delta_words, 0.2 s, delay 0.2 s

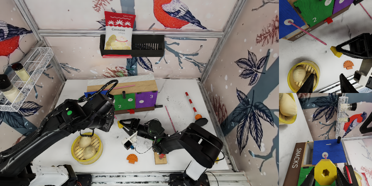R -80 698 359, -94 -1 35, 5 -100 9, 29. L -139 605 324, 18 88 45, 92 1 -39, 41. Camera 883, 1 77 63, 100 -2 0

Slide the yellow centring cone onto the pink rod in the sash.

R left 1 tipnear 1 cw 1 close 29 L tipaway 0 open 1
